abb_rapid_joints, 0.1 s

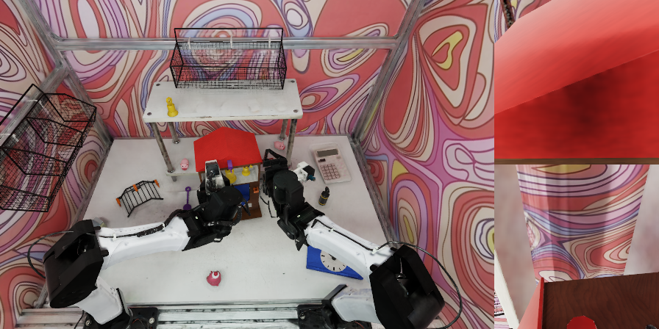R joints 35 75 42 24 23 93, 382 -128 262, 97 18 -14, -14 -3 -99, 70. L joints -58 95 60 10 -65 -24, 345 37 236, 97 17 -19, 17 -99 1, 32. Camera -123 -58 873, 63 -1 -78, -2 -100 -1
T_ROB_R: MoveAbsJ [34.6,74.9,42.2,23.5,23.0,92.9], vmax, fine, tool0;
T_ROB_R: g_MoveTo 69.6;
T_ROB_L: MoveAbsJ [-58.3,94.8,60.3,9.6,-64.7,-23.5], vmax, fine, tool0;
T_ROB_L: g_MoveTo 31.9;

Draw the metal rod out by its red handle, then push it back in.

T_ROB_R: g_MoveTo 69.9;
T_ROB_L: MoveAbsJ [-57.7,95.2,61.0,10.6,-65.0,-22.4], vmax, fine, tool0;
T_ROB_L: g_MoveTo 31.7;
